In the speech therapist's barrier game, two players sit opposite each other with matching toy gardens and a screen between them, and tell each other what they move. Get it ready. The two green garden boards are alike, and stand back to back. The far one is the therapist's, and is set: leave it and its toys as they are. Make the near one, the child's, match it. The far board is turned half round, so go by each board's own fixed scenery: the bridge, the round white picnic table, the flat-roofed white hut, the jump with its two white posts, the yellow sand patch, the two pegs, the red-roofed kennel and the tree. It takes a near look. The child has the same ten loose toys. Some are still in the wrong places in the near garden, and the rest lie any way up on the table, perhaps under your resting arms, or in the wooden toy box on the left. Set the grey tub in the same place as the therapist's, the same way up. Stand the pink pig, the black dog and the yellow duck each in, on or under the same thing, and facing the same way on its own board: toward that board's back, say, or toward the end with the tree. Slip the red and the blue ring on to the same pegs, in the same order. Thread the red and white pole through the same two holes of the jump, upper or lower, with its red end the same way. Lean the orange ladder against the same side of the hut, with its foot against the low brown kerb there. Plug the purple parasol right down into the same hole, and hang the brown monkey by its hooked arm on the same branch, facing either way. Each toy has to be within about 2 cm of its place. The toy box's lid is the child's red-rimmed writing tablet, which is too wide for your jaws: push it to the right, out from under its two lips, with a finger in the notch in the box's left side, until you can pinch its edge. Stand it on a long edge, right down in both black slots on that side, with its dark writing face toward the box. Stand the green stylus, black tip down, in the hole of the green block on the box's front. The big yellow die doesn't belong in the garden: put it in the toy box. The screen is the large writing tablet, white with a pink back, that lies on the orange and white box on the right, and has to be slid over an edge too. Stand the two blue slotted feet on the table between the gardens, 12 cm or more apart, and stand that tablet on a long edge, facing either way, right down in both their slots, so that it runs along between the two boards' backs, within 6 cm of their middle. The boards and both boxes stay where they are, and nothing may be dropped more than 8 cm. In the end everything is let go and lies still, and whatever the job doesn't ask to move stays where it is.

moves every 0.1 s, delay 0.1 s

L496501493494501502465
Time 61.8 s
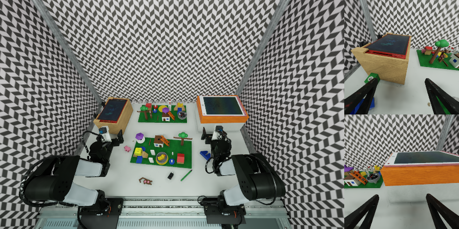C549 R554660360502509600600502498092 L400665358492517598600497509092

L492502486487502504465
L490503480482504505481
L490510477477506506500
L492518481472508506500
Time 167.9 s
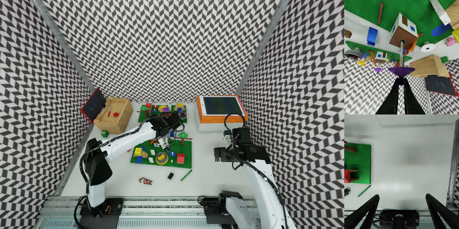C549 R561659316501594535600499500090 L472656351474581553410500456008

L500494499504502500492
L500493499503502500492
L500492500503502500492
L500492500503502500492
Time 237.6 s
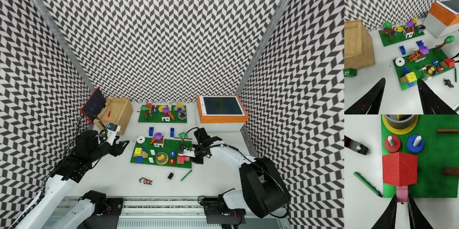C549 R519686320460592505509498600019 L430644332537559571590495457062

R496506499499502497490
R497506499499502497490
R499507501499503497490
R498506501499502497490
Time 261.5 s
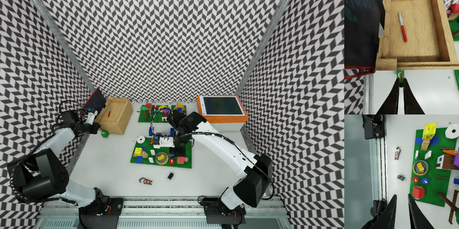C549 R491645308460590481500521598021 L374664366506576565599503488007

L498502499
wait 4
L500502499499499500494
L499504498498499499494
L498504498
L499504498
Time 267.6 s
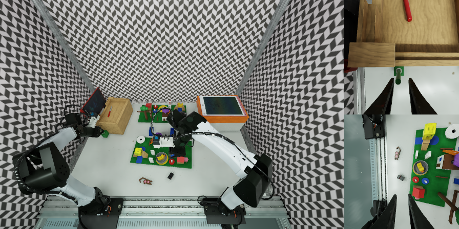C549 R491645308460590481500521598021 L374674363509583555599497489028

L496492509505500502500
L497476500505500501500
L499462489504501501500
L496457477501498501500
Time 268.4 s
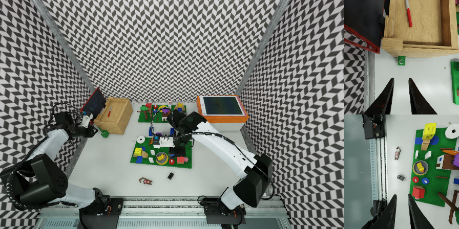C549 R491645308460590481500521598021 L372663356505582557600498493028

L498484464488486505500
L504489463484486502500
L515484481486492498500
L524476499490499495500
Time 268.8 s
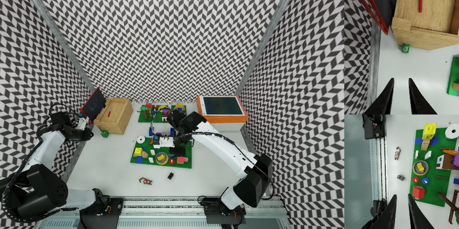C549 R491645308460590481500521598021 L371659345495589545600501507028

L530473514494505493500
L524484511494505493500
L525490513494506492500
L526490518495507491500
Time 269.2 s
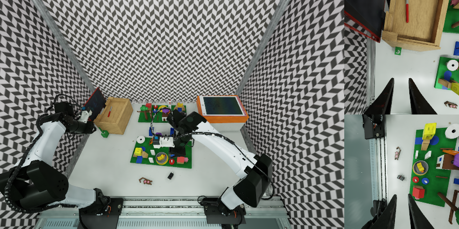C549 R491645308460590481500521598021 L378652350501591541600497504028

L529485528498508491500
L524487521499507493500
L518490523498504496500
L512492527498502499500
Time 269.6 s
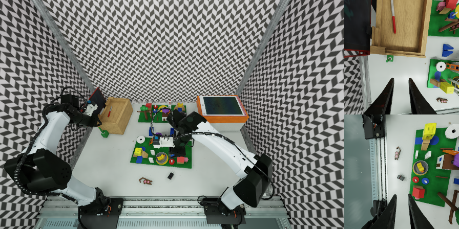C549 R491645308460590481500521598021 L383649359509591540600491498028

L510493538
L504498539499498503500
L497502538500495505500
L492503535500493507500
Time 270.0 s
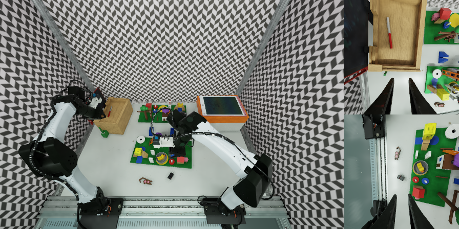C549 R491645308460590481500521598021 L386648371511591540599490496028

L491502529501494507500
L490505521500494507500
L491509513499495506500
L491510510499496505500
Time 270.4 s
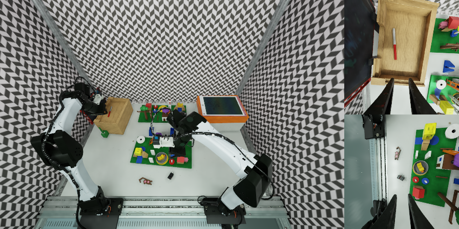C549 R491645308460590481500521598021 L383651381504592540600494502028

L492509510500497504500
L493506510500497504500
L494504509501498504500
L494503508501498504500
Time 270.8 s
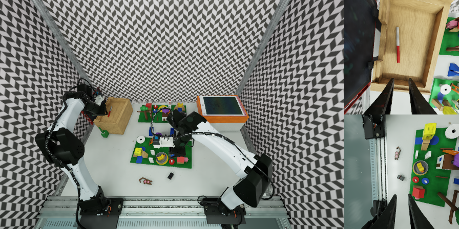C549 R491645308460590481500521598021 L382655383502593538600496505028

L494503508501498504500
L494504507500498504500
L495505506499498503500
L496502505500499503500
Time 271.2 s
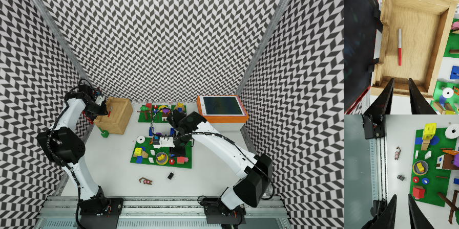C549 R491645308460590481500521598021 L381657384500593538600497506028

L497498504501499503500
L497495503501499503500
L498495503
L498496502
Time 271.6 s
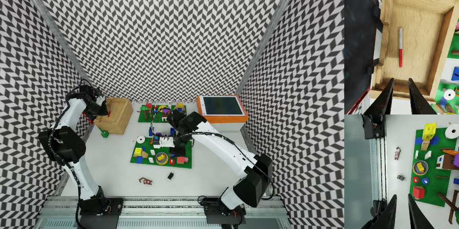C549 R491645308460590481500521598021 L380658385500593537600498507028

L498496502
L499497502
L500497502
hold
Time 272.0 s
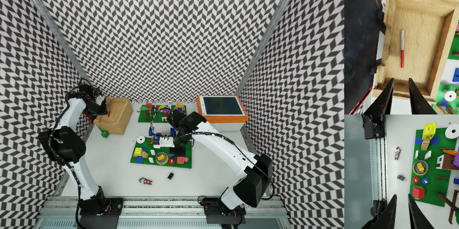C549 R491645308460590481500521598021 L379657386498592538600499507028

L501502499
L501504498
L501503498
L501501498
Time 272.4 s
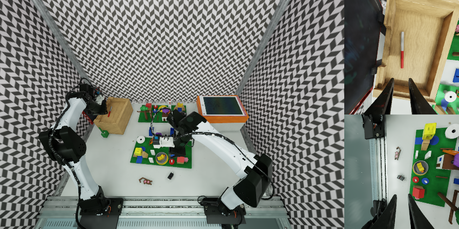C549 R491645308460590481500521598021 L379657386497592538600500507028

L501501498
L501501498
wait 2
L501512502
L501522504499501499500
L501524506
L499522510
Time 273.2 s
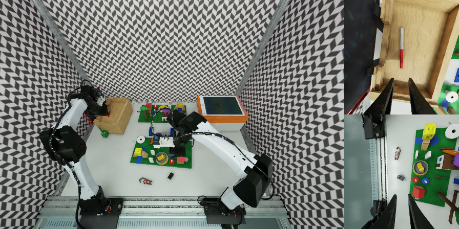C549 R491645308460590481500521598021 L380659385498593537600500507028

L499519511
L499516511501500500500
L500512508
L500510508
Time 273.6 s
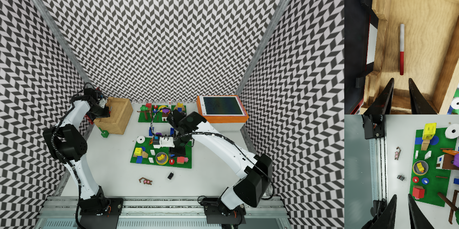C549 R491645308460590481500521598021 L380666387498594535600499507028

L499508508
L499508507
L499506509502500501500
L498503510503500501500
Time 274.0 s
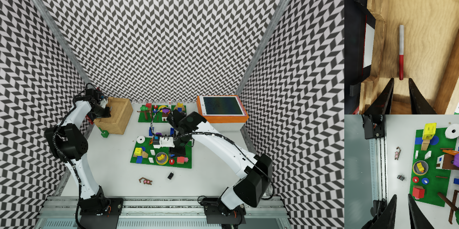C549 R491645308460590481500521598021 L380668388498593536600499507028

L498501509
L498499508
L499500507
L499500506
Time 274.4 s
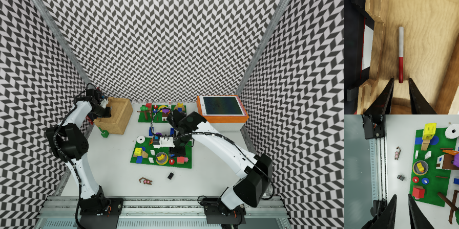C549 R491645308460590481500521598021 L380668389498593537600500507028

L499500505
L499499503
L499499502
hold
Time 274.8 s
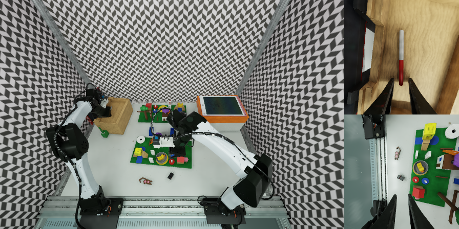C549 R491645308460590481500521598021 L380669390498593538600500507028

hold
hold
R502502501501502499500 L500500500500500500472
R504503503502504499500 L500500500500500500472
R513506506503510498500 L501485497500500500489
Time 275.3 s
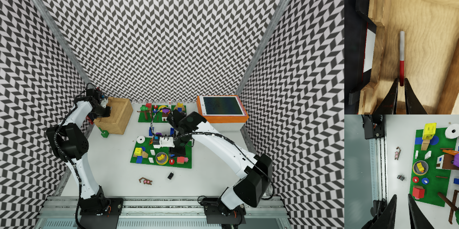C549 R491645308460590481500521598021 L379669390497592538600500507009

R522509508503515497500 L501470494499500500493
R525511510503517497500 L502463493499500500493
R530512512503519497500 L508465482498500499493
R535515513503521496500 L516476468495500498493
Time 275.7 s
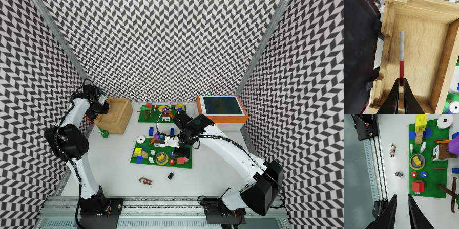C549 R497646309460591487511519598021 L379661392496591540600501507007

R527513510502516497500 L516486468494500498493
R525513509502515497500 L521477466498500499493
R525514508502515497500 L524470466503500500493
R527516508502516497500 L525470465503500500493
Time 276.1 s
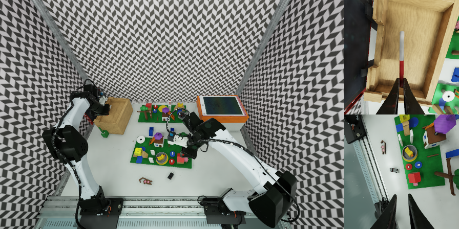C549 R506648312460592496529516594021 L383659386498594535600499507007

R529515507502516497500 L526472465504500500493
R527514506502515497500 L525477466503499500493
R528515505501516497500 L525485460
R528516504501516497500 L526488460500499500493
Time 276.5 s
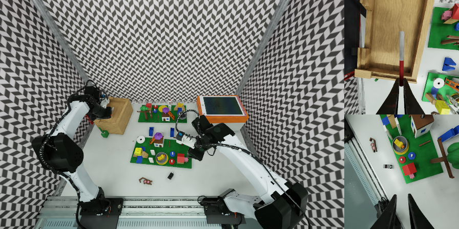C549 R516652313463593504546515588021 L393654374500594535600498505007

R527516504501516497500 L525489459500500500493
R526516503501515497500 L524490459
R519513503501511498500 L516491468500499500493
R517511504501510498500 L516492468
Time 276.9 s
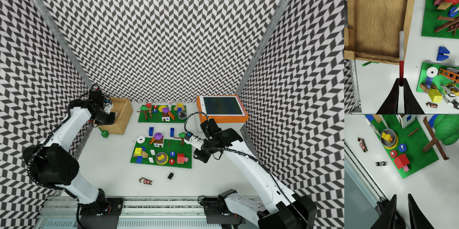C549 R524656313465593510560513579021 L402653362501594533600498503007

R516509504501510498500 L517494466500498500493
R519510504500512498500 L521498456498499500493
R514509503500509499500 L515494466
R509508503500506499500 L513494464499497501493
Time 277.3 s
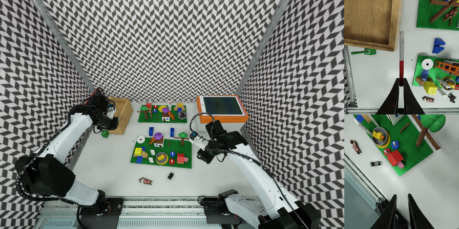C549 R529657314467593514568513573021 L409653353502595532600497503007

R503507502 L513497461499496501493
R502506502 L517500452497496502493
R502506502 L511497463498497501493
R502506501 L509497464499496501493
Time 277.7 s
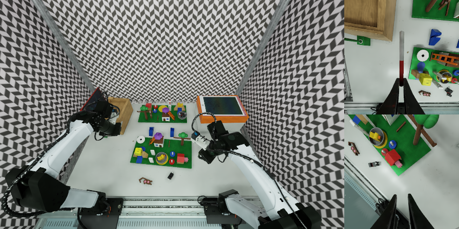C549 R530657314468593515570513570021 L416652344502595531600497503007

R502505501 L510500461499496502493
R501503501 L513503453498496502493
L515500450499497502493
L511500450499496502493
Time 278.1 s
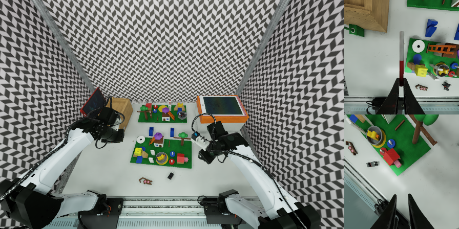C549 R530659314469594515570512570021 L422652334502595530600498503007

L508502451499495503493
L508503451500495503493
L506504451500494503493
L504504454501494503493
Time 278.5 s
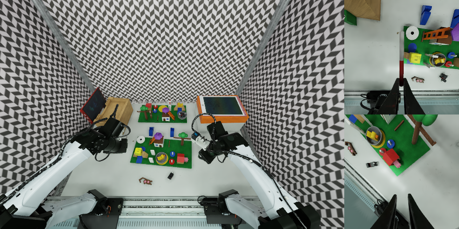C549 R531659314469594516571512570021 L429652322502595531600498502007

L506504457503494501493
L509506460505494500493
L509506464505494499493
L512510471505495499493
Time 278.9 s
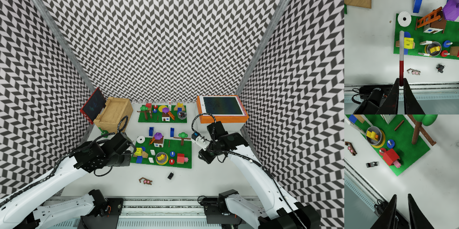C549 R531659314469594516571512570021 L436653308503594533600497500007

L515514476505495500493
L520518478505497500493
L515514486505496500493
L516517491504496500493
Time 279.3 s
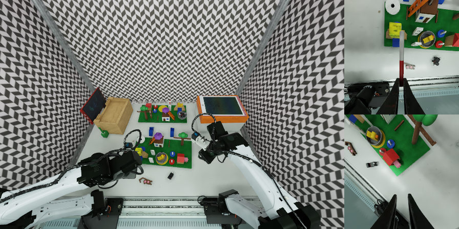C549 R531659314469594516571512570021 L445656298506593535600495496007

L518520492504497500493
L522526490504499501493
L517521492503500500493
L516522495503500500493
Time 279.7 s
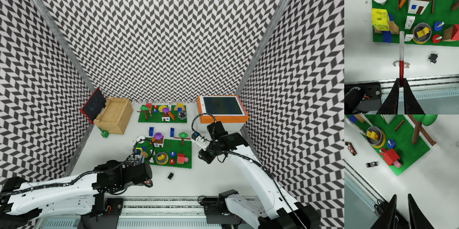C549 R531659314469594516571512570021 L455663293507593536600495494007

L514523497503500501493
L513526496503501503493
L510524495503502503493
L503514499503501502493
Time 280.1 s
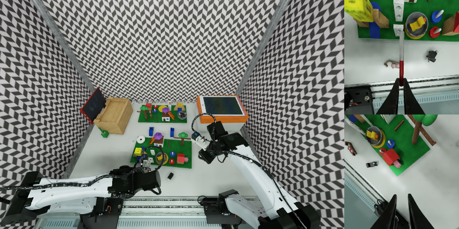C549 R531659314469594516571512570021 L462671290507593535600496492007

L499511503503500502493
L496512506503499503493
L495514506503499504493
L493513505503500504493
